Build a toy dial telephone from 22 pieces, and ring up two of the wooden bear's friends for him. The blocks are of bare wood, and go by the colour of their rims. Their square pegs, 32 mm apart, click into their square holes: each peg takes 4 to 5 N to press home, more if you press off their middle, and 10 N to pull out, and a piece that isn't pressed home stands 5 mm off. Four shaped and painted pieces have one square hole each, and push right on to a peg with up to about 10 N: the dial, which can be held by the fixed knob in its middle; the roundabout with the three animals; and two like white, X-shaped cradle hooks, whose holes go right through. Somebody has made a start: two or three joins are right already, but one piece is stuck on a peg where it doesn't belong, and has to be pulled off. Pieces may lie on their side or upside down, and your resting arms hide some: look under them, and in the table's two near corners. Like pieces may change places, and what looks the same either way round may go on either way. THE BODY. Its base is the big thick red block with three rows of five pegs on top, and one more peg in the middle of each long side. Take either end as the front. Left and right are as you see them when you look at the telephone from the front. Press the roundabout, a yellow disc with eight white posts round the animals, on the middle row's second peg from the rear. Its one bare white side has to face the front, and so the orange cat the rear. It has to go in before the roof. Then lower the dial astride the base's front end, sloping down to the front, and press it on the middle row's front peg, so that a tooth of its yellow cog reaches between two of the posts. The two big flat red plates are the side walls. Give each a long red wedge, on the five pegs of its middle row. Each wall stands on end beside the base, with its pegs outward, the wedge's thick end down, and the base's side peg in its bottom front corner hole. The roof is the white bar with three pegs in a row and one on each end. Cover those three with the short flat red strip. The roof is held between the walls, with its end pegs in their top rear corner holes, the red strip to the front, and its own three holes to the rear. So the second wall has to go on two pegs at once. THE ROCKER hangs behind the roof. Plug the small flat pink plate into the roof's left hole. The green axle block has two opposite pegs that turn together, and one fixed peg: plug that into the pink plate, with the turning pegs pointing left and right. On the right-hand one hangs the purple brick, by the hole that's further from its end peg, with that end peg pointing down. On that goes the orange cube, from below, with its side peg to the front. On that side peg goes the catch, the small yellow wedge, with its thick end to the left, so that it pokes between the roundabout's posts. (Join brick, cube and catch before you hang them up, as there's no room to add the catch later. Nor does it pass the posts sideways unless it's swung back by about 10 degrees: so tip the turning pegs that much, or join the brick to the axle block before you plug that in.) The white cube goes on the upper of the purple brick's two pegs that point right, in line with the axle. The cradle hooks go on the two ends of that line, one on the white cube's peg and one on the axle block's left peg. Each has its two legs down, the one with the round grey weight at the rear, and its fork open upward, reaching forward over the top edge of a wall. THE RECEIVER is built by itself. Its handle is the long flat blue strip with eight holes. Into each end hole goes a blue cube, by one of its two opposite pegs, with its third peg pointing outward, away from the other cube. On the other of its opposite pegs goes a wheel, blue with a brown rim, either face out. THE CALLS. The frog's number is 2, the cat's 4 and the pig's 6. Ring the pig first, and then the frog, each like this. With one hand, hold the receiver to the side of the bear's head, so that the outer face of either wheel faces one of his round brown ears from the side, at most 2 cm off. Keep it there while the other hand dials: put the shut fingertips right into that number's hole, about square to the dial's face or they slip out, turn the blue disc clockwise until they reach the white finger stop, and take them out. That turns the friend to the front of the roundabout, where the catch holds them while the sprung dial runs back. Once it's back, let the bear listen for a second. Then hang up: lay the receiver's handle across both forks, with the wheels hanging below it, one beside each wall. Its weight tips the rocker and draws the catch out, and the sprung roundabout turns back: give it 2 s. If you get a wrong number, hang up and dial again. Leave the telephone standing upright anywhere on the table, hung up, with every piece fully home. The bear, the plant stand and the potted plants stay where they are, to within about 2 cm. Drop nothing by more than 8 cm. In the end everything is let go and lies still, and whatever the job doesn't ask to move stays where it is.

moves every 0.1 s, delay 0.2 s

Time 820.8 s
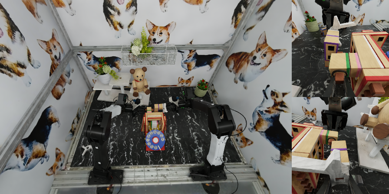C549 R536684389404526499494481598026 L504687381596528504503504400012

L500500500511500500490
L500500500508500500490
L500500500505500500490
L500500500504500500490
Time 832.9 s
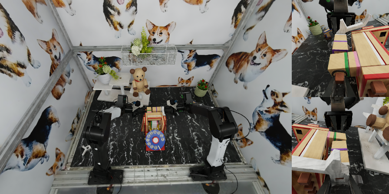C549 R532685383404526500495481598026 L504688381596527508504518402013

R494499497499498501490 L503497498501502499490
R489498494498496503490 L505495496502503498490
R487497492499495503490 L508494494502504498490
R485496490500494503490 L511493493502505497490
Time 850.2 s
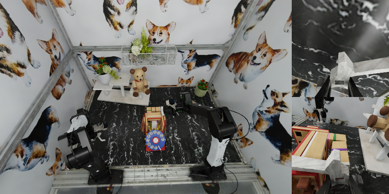C549 R531685383403525499494483598026 L414711344498600503547504412026

L535491544514504483490
L538489543514504482490
L540487543514505481490
L539487540513505482490
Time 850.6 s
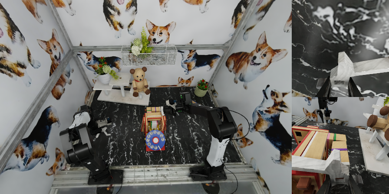C549 R531685383403525499494483598026 L422711353510599511544506410026

L541485539513505481490
L543483538513505480490
L541483536512505481490
L543481535512506480490
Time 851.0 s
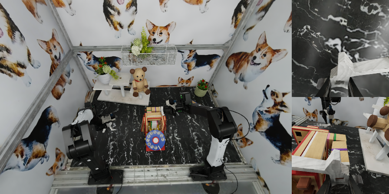C549 R531685383403525499494483598026 L432709363526594520540508409026

L545479534512507479490
L542480531511507480490
L545477530510508479490
L547475529510508477490
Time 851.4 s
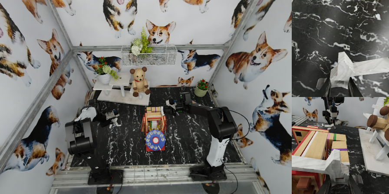C549 R531685383403525499494483598026 L443707370542588524536509407026

L543476525509507479490
L546474523509508478490
L548472522509509477490
L543473520508509479490
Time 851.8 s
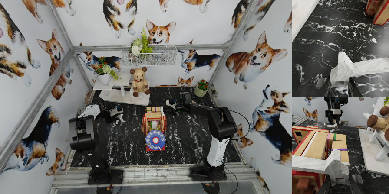C549 R531685383403525499494483598026 L453703376556579525531509405026

L545471518508510477490
L546469516507511476490
L541472513507509479490
L544470511506511477490
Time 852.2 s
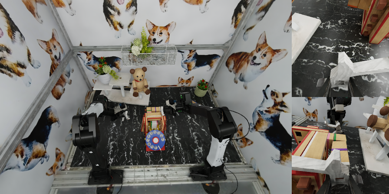C549 R531685383403525499494483598026 L463700380568569524526508404026

L546467509506512476490
L538470509505510479490
L540469505505511478490
L538469503504511478490
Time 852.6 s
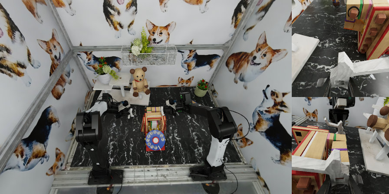C549 R531685383403525499494483598026 L475695383582555519518508402026

L536469503504511478490
L534472502504511481490
L530475500503509483490
L526477500503508485490
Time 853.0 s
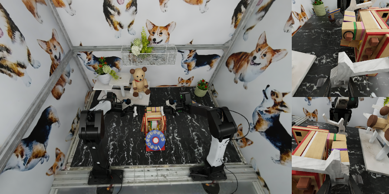C549 R531685383403525499494483598026 L484690383590542512511507401026

L522479500503507487490
L517483500502506489490
L515487499502505491490
L516489499502504492490
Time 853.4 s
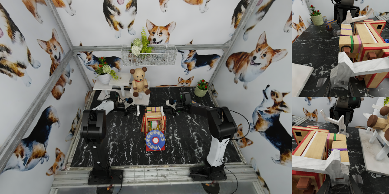C549 R531685383403525499494483598026 L489687383593535509507507400026

L517490498502504493490
L515491496501504493490
L513491495501503493490
L512491496502503494490
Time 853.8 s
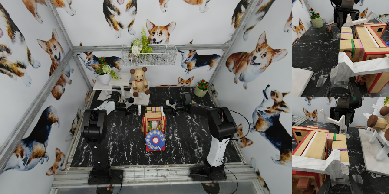C549 R531685383403525499494483598026 L492686383594532508506508400026

L511490495502503494490
L510486497503504494490
L508486496503504494490
L507486496503504495490
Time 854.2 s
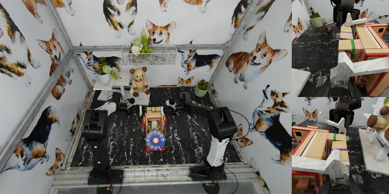C549 R531685383403525499494483598026 L494688383595532508506506400026

L507486496503504495490
L507486496503504495490
L507486496503504495490
L507486496503504495490
L507487497503503495490
L506487497503503495490
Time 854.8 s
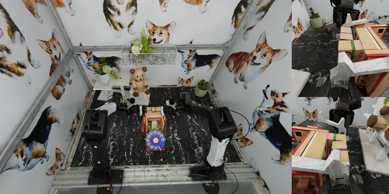C549 R531685383403525499494483598026 L494688383595531507506506400026

L505488497503503496490
L505488497503503496490
L505489497502503496490
L505489497502503496490
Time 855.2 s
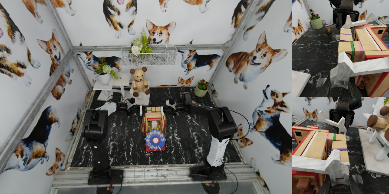C549 R531685383403525499494483598026 L494687383595530507505506400026

L505489497502503496490
L505489497502503496490
L505489497502503496490
L505489497502503496490
L504490498502502497490
L503492499502501498490
L502493500503500499490
L501494501
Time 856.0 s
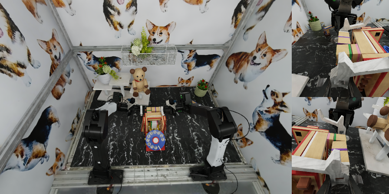C549 R531685383403525499494483598026 L495686382596528505504506400026

L500495500
L500495499
L500495499
L500495499
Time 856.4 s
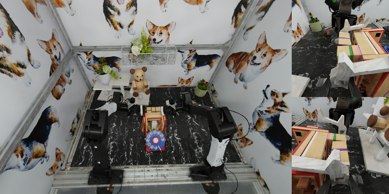C549 R531685383403525499494483598026 L495686382596527505504507400026

R500500500499500500490 L500495499
R500500500497500500490 L500495499
R500500499495500500490 L500495499
R500500499493500500490 L500496499
R500500499492500499490
R500500499491499499490 L500501499
R500500499492499500490 L500502499
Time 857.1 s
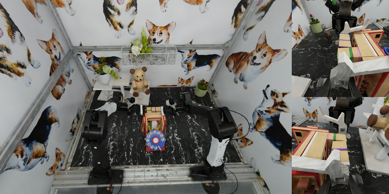C549 R531685383403525499495484599026 L495684383596527506504509400026

R500500499494499500490
R499499499496499501490
R499498499497499501490
R499498499497499501490
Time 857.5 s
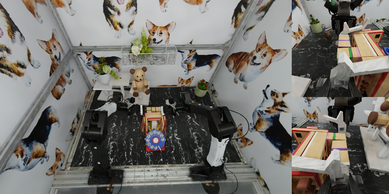C549 R531685383404526498495489599026 L495684382596527506504509400026

R499498499
hold
hold
hold
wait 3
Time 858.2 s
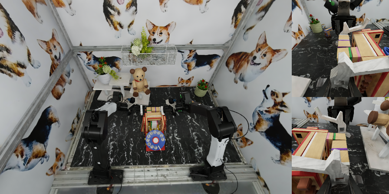C549 R531685383404526497495490599026 L495684382596527506504509400026

hold
hold
hold
hold
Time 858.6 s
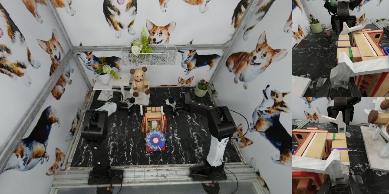C549 R531685383404526497495492600026 L495684382596527506504509400026

L501503497499501500490
L501506494
L502508493498501501490
L502508492
L504504496
L506503500
L506500503
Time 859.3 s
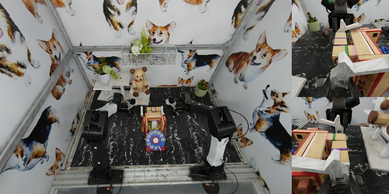C549 R531685383403526497494492600026 L496686380596527505503506400026

L506499504
L505500504
L503501504
L501501504
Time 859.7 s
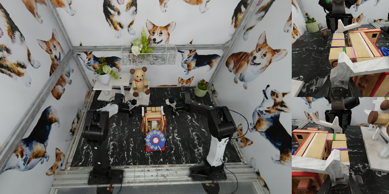C549 R531685383403526497494492600026 L498687379596527503501507400026

L499501504
L499501504
L499501504
L499501504
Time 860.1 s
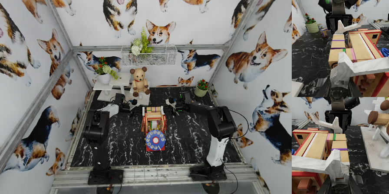C549 R531685383403526496494492600026 L499687379596526503501507400026

L499501504
L499501503
L499501503
L499501503
L499501503
L499501503
L499501503
L499501503
L499501503
L499501502
hold
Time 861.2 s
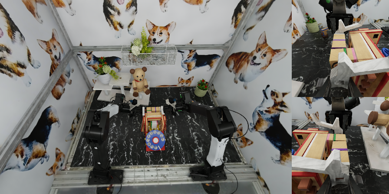C549 R531685383403525496494492600026 L499687380596527504502507400026

hold
hold
L502499501
L504499501
L506499500
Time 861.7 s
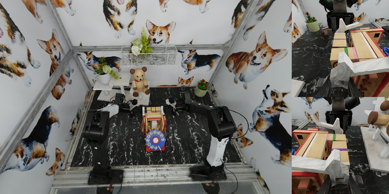C549 R531685383403525496494492600026 L499687380596528504503507400026

L508500500
L506500500
L504500501
hold
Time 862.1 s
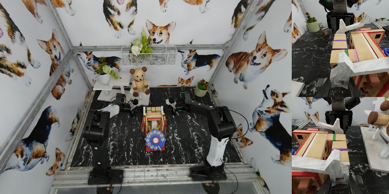C549 R531685383403525496494492600026 L500687380596528505503507400026

hold
hold
R498499498500499500490 L506499499500501498490
R495498496500498501490 L511499497500503496490
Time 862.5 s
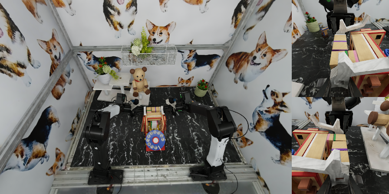C549 R531685383403525496494492599026 L501687380596528505503507400026

R492497494501497501490 L513497495501504496490
R489497492501496501490 L516495492501506496490
R485495489502494502490 L520494489502508496490
R481494486502493503490 L524492486503510495490
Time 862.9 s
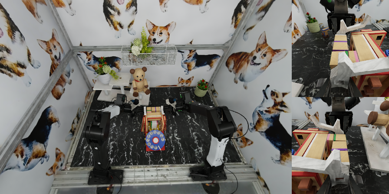C549 R531685383403525496494492600026 L502687380596527505504506400026

R478493484502491503490 L525491485503510495490
R475492481502490504490 L526490483503511495490
R472491479503489504490 L529489481503513494490
R469490477503488505490 L532488478504514493490
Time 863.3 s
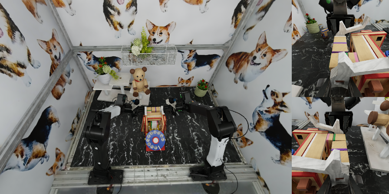C549 R531685383403525496494492600026 L503687380596526505503507400026

R470490477503488505490 L531488478504514493490
R470490477503488505490 L531488479504514494490
R470490477503488505490 L531488479504514494490
R470490477503488505490 L531488478503514494490
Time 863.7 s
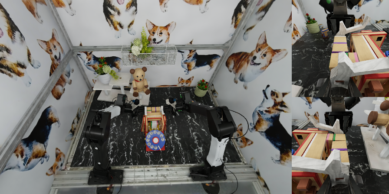C549 R531685383403525496494492600026 L503687380596526505503507400026

R476492482503490504490 L524490483503511495490
R483494487502493503490 L518493489502508496490
R488496491502495502490 L512496492501506497490
R493497495501497501490 L506498496501503498490
R499499499501500500490 L500500500500501499490
R505501503500502499490 L494503504499499500490
R504501503 L495503503
R504501502 L496503502
R502501501 L498503501
R502501501 L498503501
R500500500500500500490 L500502500
R498500499 L502501499500501499490
R498500499 L502501499
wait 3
R500500500500500500518 L499501500500501500518
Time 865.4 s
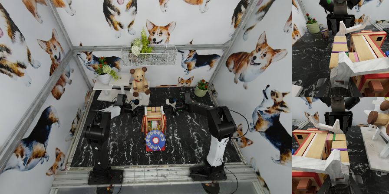C549 R531685383403525496494492600026 L503687380596526505503507400026

R500500500501500500518 L499501500500501500518
R500500500501500500516 L500501500500501500516
R501502501
R501504501
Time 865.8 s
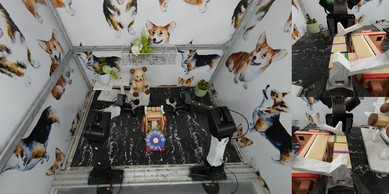C549 R531684383403524495493492599042 L503687380596526505503507400042

R501505501499502497500
R501505502499502497500
R501505502499502497500
R505504502499502497500 L496500500
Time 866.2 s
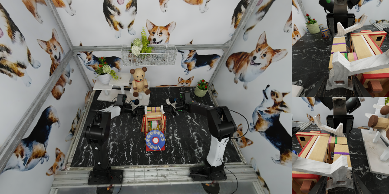C549 R531683383403523495493491599042 L503687380596526505503507400042

R509504502499502497500 L493499500
R515502502499502497500 L487498499
R521500502499502497500 L481497499
R530500507499505495500 L475495500
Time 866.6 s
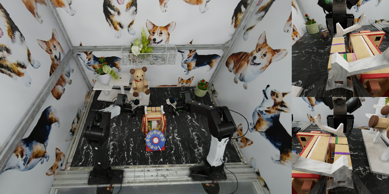C549 R531683383403523494492491599043 L502687380596526504502508400042

R537499511499507493500 L474494498
R543504519498511488505 L485489496
R546509524496514484505 L495485494497500499500
R548516526494517480506 L503485493497500499500
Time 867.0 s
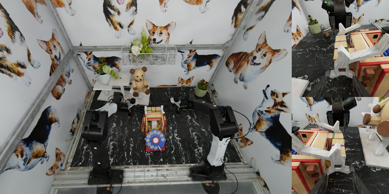C549 R539682385403524498496492600044 L496684381596526505503509400042

R550523525491518477500 L505482495
R552528523489518476500 L503485496
R555529522488519476500 L502491497
R558532518487519476500 L502495498
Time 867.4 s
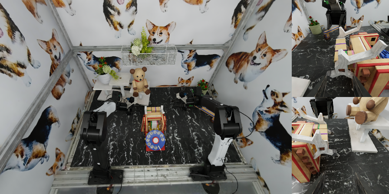C549 R553681394407535512510493599050 L495681380596526505503508400042

R561534514486519476500 L502495498
R563532510485518476500 L502495498
R565529507485518476500 L501495498
R567528502484517476500 L501495499
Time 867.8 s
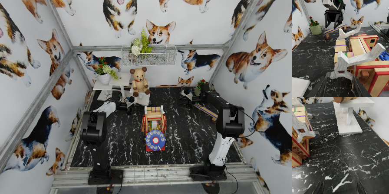C549 R566683401416549524525496597050 L495680380596526505503507400042

R568527498483517476500 L501495499
R570526492482517476500 L501496498
R570525487481517477500 L501495499
R571523482480516477500 L501495499
